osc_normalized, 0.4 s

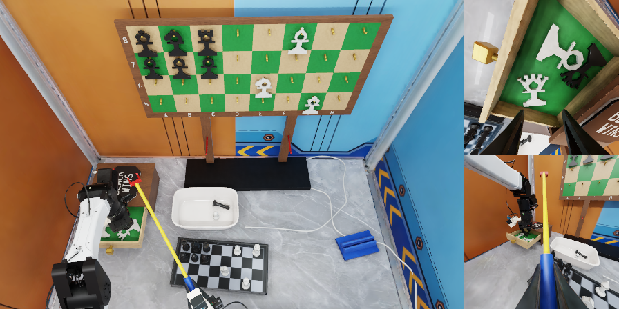R 198 105 222, 85 53 -2, 53 -85 4, 18. L 428 365 118, 11 3 -99, 86 50 11, 57. Camera 4 -18 1129, 57 1 -82, 1 -100 -1

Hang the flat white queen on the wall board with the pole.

[0.000, 0.000, 0.000, 0.000, 0.000, 0.000, 1.00, -0.001, 0.003, 0.000, -0.003, 0.000, 0.008, -0.21]
